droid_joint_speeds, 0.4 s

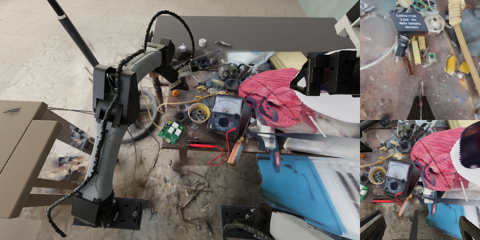R joints -12 77 98 -82 -6 -12, 279 -274 323, 49 0 -87, 1 -100 1, 93. L joints -14 153 132 -56 36 62, 511 2 18, 3 -61 -79, -99 -14 7, 5. Camera 61 -4 564, 45 5 -89, 6 -100 -2

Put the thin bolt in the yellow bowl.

[0.00, 0.00, 0.00, 0.00, 0.00, 0.00, 0.00, 0.00, -0.03, -0.01, -0.03, 0.00, -0.02, 1.00]
